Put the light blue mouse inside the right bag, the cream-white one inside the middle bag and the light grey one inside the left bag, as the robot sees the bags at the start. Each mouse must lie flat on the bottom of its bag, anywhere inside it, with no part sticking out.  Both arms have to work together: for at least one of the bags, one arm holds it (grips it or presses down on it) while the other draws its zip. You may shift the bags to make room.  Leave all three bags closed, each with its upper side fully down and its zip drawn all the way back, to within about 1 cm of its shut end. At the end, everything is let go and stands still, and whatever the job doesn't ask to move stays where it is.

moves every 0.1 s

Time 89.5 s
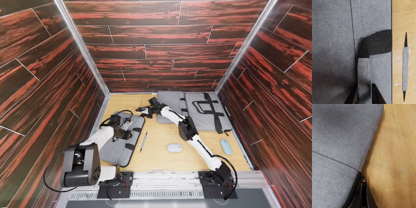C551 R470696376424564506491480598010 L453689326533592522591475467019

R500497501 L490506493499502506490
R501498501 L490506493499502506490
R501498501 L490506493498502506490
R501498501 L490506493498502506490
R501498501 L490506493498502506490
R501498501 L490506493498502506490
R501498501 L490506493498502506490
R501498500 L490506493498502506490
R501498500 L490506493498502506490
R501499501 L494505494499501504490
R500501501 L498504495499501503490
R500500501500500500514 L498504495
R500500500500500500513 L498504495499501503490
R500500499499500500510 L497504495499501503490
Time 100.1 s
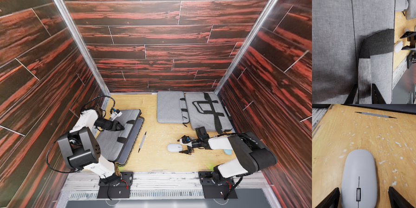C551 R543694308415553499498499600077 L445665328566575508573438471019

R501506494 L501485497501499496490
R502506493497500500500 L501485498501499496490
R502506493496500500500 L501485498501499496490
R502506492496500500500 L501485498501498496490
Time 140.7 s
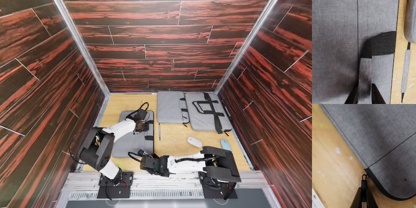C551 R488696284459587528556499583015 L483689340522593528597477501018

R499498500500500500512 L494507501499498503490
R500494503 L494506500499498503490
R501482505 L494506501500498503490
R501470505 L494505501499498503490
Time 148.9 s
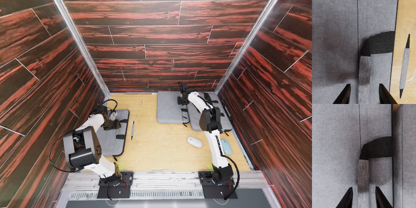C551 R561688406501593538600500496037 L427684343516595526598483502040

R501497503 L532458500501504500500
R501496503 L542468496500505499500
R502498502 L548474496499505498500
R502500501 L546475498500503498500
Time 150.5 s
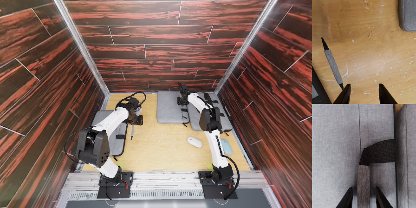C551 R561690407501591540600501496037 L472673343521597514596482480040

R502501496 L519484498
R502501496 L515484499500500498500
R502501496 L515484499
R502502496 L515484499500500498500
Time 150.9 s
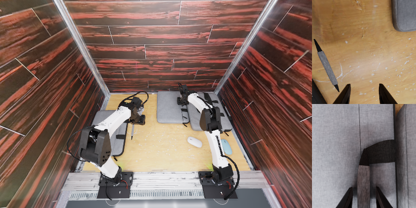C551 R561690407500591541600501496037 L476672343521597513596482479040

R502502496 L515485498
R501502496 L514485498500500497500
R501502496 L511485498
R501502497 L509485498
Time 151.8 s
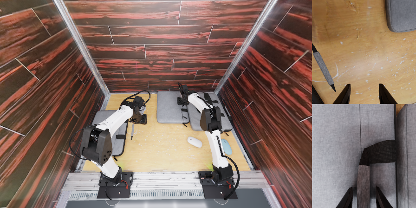C551 R561690407500591541600502497037 L479671343521597513596481479040

L504490498
L502493498
L501494498
L501494500
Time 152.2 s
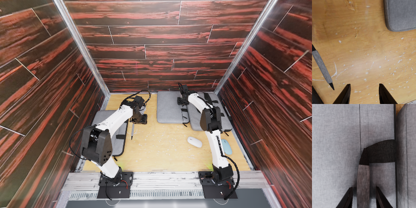C551 R561690407500591541600502497037 L480670342522597512596480480040

L501495501
L501496501
hold
hold
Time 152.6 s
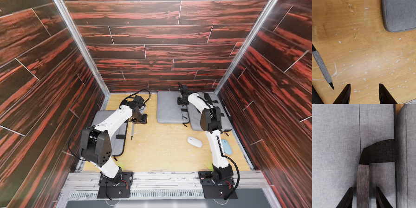C551 R561690407500591541600502497037 L480669342523596513596480479040

hold
R500501500500501500463
R500501500500501500463
R500502500500501499484
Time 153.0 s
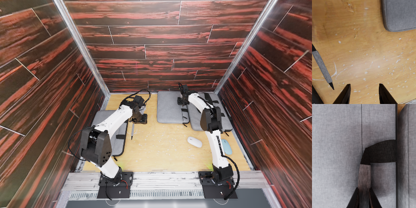C551 R561690407499591541600502497016 L480669342523596513596480479040

R500502501500501500484
R499502501500501500484
hold
hold
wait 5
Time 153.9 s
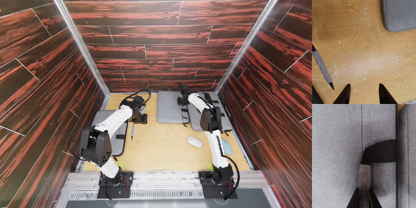C551 R561690407500592540600502497016 L480669342523596513596480479040

hold
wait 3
R498490495
R495478491
R488478479499501500490
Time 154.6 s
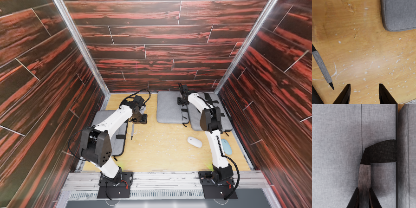C551 R561690407500592540600501496016 L480669342523596513596480479040

R483478468498503500490
R485478469
R480479467498501502490
R477482466499500502490
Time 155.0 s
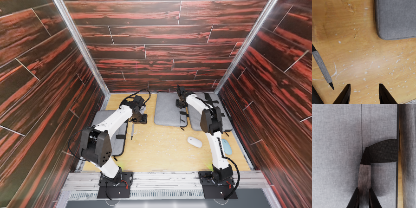C551 R557690397504593536599500490016 L480669342523596513596480479040

R481482472
R477482469500498503490
R474482467499498503490
R479482472500497503490
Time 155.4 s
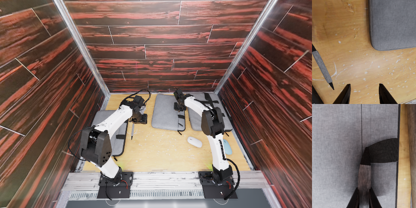C551 R553690390505594533599499487016 L480669342523596513596480479040

R475483469499497503490
R474484465499498504490
R479484471499498504490
R476484467498497504490
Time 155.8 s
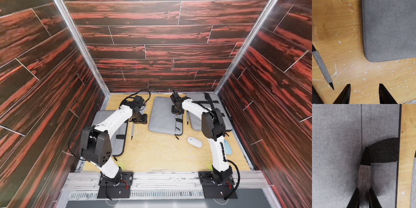C551 R547690381506595531599499485016 L480669342523596513596480479040

R474485464498498504490
R479485469498497503490
R476486464497497504490
R475486462497498504490
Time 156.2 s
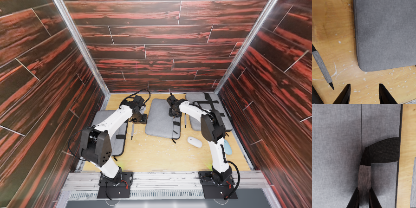C551 R541690372506596529599499483016 L480669342523596513596480479040

R481486467498498504490
R478487463497498504490
R476487461496498504490
R481487467497498504490
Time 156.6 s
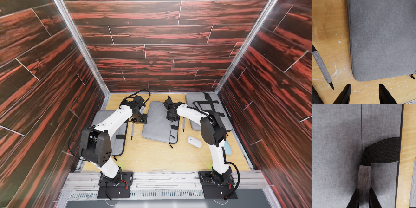C551 R535690363506596526598499481016 L480669342523596513596480479040

R478488463496498504490
R477488459495498504490
R481488465496498504490
R479489460495498504490
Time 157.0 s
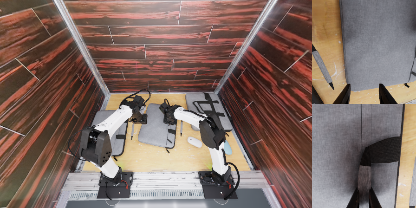C551 R530690355506597524598499480016 L480669342523596513596480479040

R479489459494498505490
R482489464495498505490
R482490463494498505490
R483490466494498505490
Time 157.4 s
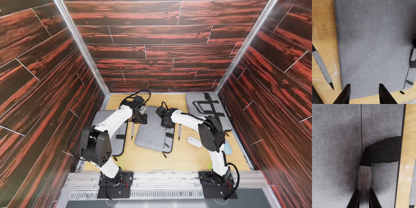C551 R525690348506597522598499478016 L480669342523596513596480479040

R484490467494498505490
R485490468494497505490
R488490472495497504490
R492492477495496504490
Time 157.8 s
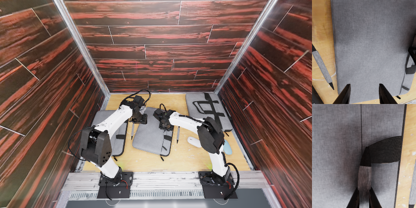C551 R522690343507598521597499476016 L480669342523596513596480479040

R494493481495496504490
R497495486495495504490
R499497488495495504490
R500499490495495504490
R501501491495495504490
R500503492495495504490
R500503491495495504490
R500503491495495504490
R500503491495495504490
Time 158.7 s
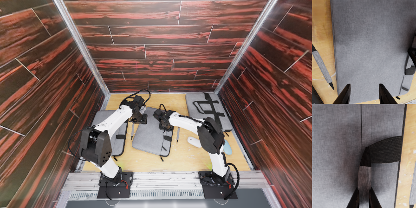C551 R522690342506598521597499476016 L480669342523596513596480479040

R499503491495495504490
R500503491495495504490
R500503491495495504490
R499503492495495503490
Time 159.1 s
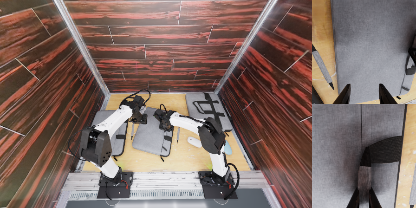C551 R522690342505598521597500477016 L480669342523596513596480479040

R498503492495496503490
R498503492495496503490
R498503492495496503490
R498503492495496503490
R498503492496496503490
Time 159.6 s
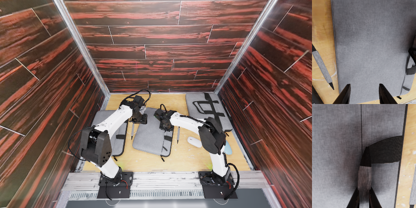C551 R522690342504598521597500478016 L480669342523596513596480479040

R497503492496497502490
R497503493497497501490
R496503493497498501490
R496503493497498501490
R497503494497498501526
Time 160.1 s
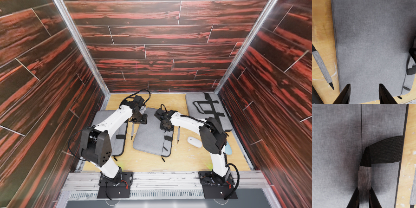C551 R522690342503598520598502479018 L480669342523596513596480479040

R498503494497498501526
R499502495498499500521
R505503497500501497500
R506503498500502496500
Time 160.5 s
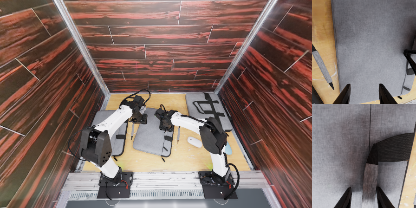C551 R521690341499598517598505481041 L480669342523596513596480479040

R505502498500502496500
R505502498500502496500
R506501498500502497500
R507490501501503496500
R508479504502504496500
R508464504503504496500
R503449510506504498500
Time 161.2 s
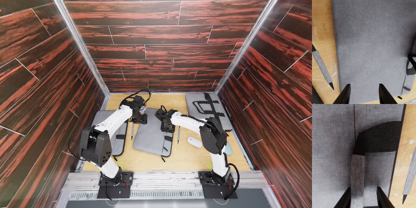C551 R524690337504599511598498481041 L480669342523596513596480479040

R495448517510503502500
R492453506513496504500
R492459492516490505500
R490464481518484506496
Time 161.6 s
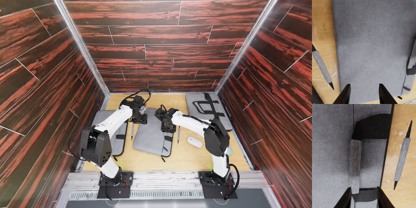C551 R525683331506599509599495486040 L480669342523596513596480479040

R485467480522480508500
R481472484523478510495
R479476486524478510500
R476476488524479512495 L514503499
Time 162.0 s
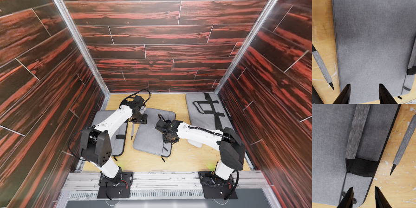C551 R525682315502599516599497510034 L480669342523596513596480479040

R474476488524479513500 L529505498
R473474491524480514500 L541508497
R472473493523482514500 L545511500500500500500
R473472500521486514500 L536515503
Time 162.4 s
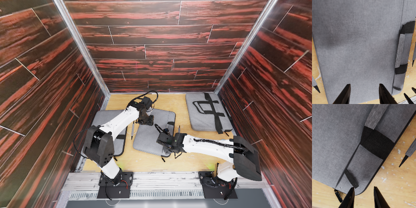C551 R524684303493597523594499533032 L493668339524596512594479475040

R473473499520487514495 L535517504499497501500
R474473496519487514495 L537516504499496501500
R474473496518488514500 L535514505500496500500
R473475495518487514500 L537516504499497500500
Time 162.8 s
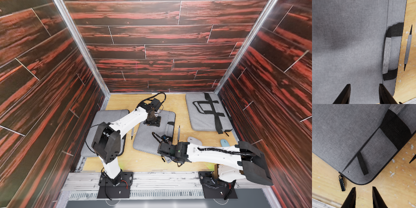C551 R523684294487595527588499548027 L505671339524596512594479474040

R473477496518487515500 L535517504499496501500
R473479496517488515500 L534517504499497501500
R472482499515493515500 L529518503499497501500
R470483504514498516500 L521518503499497501500
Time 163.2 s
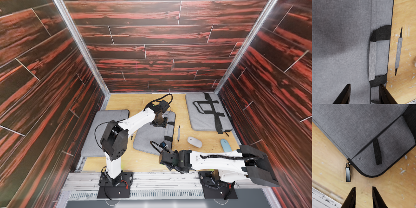C551 R523687288482594529580497560027 L514673338525596512594479474040

R471484506512501515500 L516517504499497501500
R473484507511502515500 L514517504500497502500
R473484508510503514500 L512516504
R475486509509504513500 L511516504
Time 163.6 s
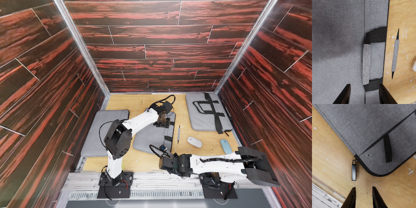C551 R521690285479593531577497563027 L519674338524596512595479476040

R475486509509505513500 L509515505
R476486509509505513500 L509515505
R476485509509505513500 L509515504
R475484510509505513500 L508516503
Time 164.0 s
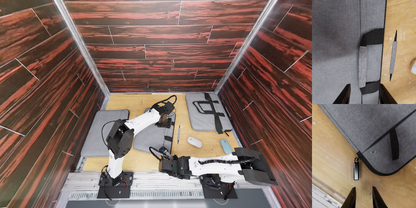C551 R521692283479593531577496563027 L522675338524596513595479476040

R475482511508505513500 L505515503
R476481512508504513500 L503514504
R477480513508504513500 L502513505
R477480513508504513500 L502513505
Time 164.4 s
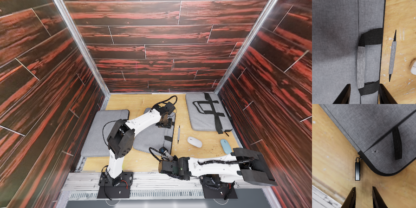C551 R521692282478592532578496563027 L522676338524596513595479476040

R477479513508504513500 L502513504
R477478514508504513500 L501513504
R479480512507504512500 L501511503
R482482509506503510500 L500506502
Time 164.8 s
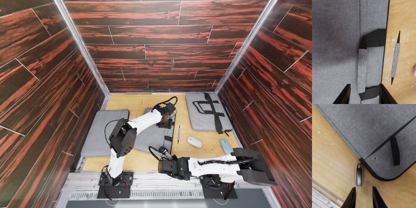C551 R518691285475590536579498561027 L523679339522597512595481477040

R485484506504502508500 L500502502
R489487504502501506500 L500499501
R494492502501500503500
R499498500
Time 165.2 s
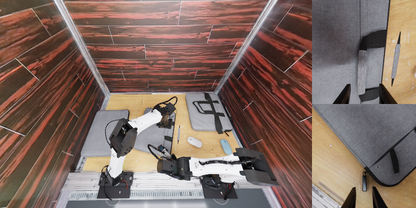C551 R515687286469587539580501560027 L523679339522597513595481477040

hold
R502502499
R502502499
R502502499
R502502499
R501502499
R501502499
R501501499
R501502499
R501501500
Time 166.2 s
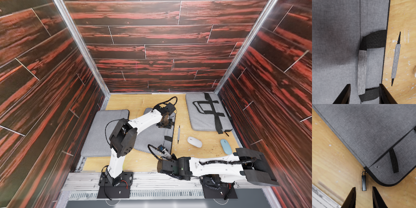C551 R515687286470587539580501560027 L523679339522597513595481477040

hold
hold
R500505499499499500494 L501509499500501500500
R500509499499498500494 L502517498
R500509499 L502518498499502500500
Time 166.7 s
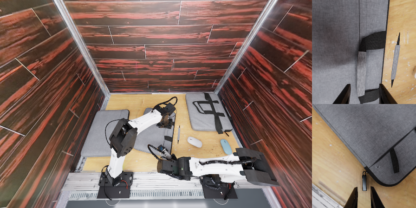C551 R515687286469587539580501560022 L523679340523596513595480477040

R501514499 L501523497499502500495
R504518499500497499500 L502523497499502500495
R505519499500497498500 L502523496
R505518499 L502521497
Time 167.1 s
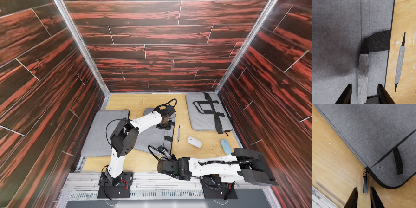C551 R515689286468587539579501562022 L523684340523596513595480477036

R502516499 L503519497
R502517500 L502519496
R503518500 L501519495498502501500
R504518500 L501519494498502501500
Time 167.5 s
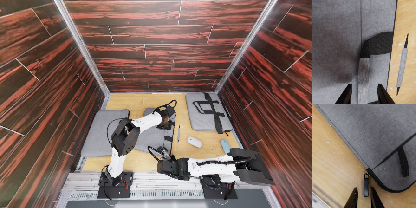C551 R514692286468586539578501562022 L524686340524596514595480477036

R504518499 L501519495498502501500
R504514499 L500516494498502501500
R504511499 L500514494498502501500
R504509500 L500512494498502501500
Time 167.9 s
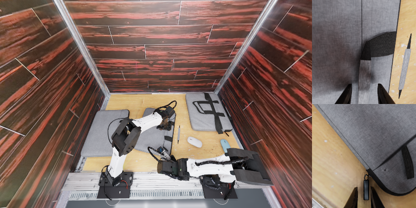C551 R514694286467586539578502562022 L524688340524596514595480477036

R504509500 L500511494498502501500
R505509499 L500511494498502501500
R506510499 L499511494498502501500
R505508499 L500510494498502501500
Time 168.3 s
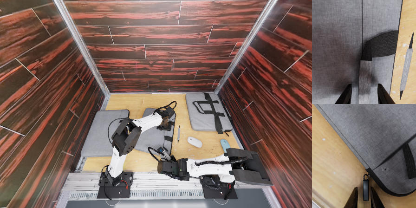C551 R514695285468586538578501563022 L524689340524596514595480477036

R503505500 L500507495
L500507496
L499506496
L499506496
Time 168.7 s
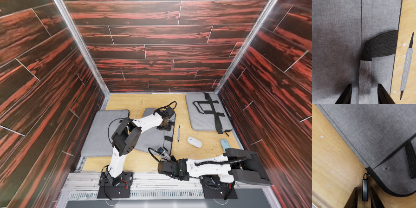C551 R515696285468587538577501563022 L524689340524596514595480476036

L499506496
L499506497
L499506496
L499506497
L499506497
L499505497
L499506497
L499506497
R499500502500501500490 L499505496498501501463
R497500505500501500490 L499504496498501501463
